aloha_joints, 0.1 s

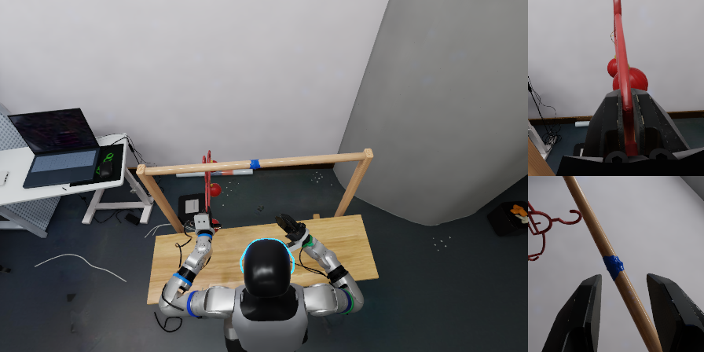R joints -16 -41 14 -25 -35 -22 -11, 273 -44 343, 53 72 44, -16 -43 89, 34. L joints -12 64 -11 -23 -63 4 31, 355 232 257, 99 5 -9, 5 -100 0, 8. Camera -146 10 1238, 55 0 -83, -2 -100 -1
[-0.213, 1.126, -0.186, -0.401, -1.100, 0.074, 0.549, 0.09, -0.281, -0.717, 0.251, -0.429, -0.610, -0.380, -0.190, 0.42]

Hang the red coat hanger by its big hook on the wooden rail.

[-0.252, 1.191, -0.129, -0.441, -1.199, 0.138, 0.583, 0.00, -0.285, -0.715, 0.253, -0.428, -0.605, -0.379, -0.189, 0.43]
